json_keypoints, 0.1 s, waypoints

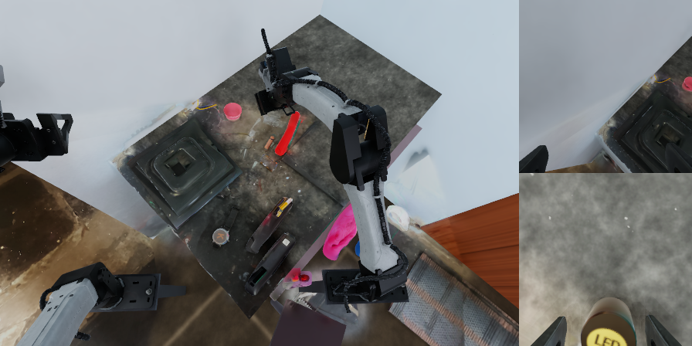R 557 -85 19, 44 18 -88, 37 -93 -1, 63. L 279 356 312, 84 0 -54, -1 -100 -1, 94. Camera 1 -2 704, 41 -6 -91, -3 -100 6
{"right": {"points": [503.8, -107.6, 124.4, 541.2, -46.8, 19.3, 572.4, -124.1, 18.8]}, "left": {"points": [177.4, 355.9, 375.9, 278.4, 298.8, 311.1, 279.0, 412.8, 312.0]}}

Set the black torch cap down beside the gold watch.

{"right": {"points": [503.6, -106.5, 127.0, 542.9, -46.1, 22.3, 573.2, -124.1, 22.1]}, "left": {"points": [177.4, 355.9, 376.0, 278.4, 298.8, 311.3, 279.1, 412.8, 312.2]}}
